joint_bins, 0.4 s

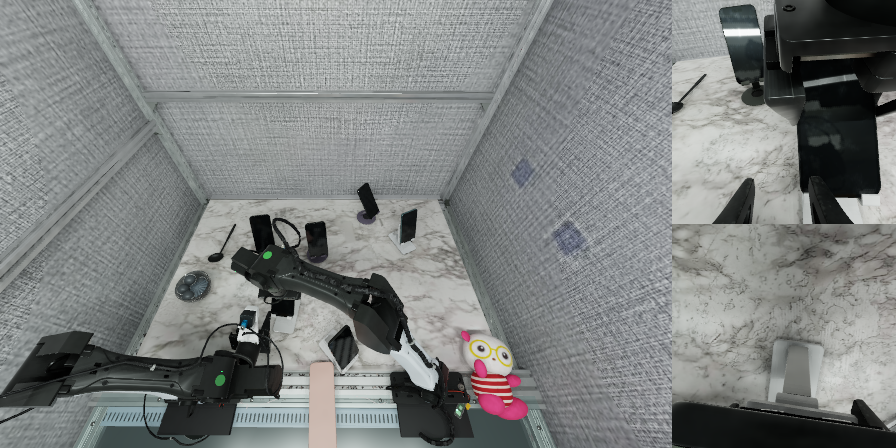R joints 64 127 119 -73 10 64, 232 106 118, 22 5 -97, -1 -100 -6, 72. L joints -89 61 20 -35 -73 -71, 162 160 117, 96 -6 -28, -9 -99 -9, 37. Camera -54 -54 791, 63 0 -77, 0 -100 0

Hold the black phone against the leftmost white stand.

127 128 128 125 128 124 147 91 142 138 117 141 100 187
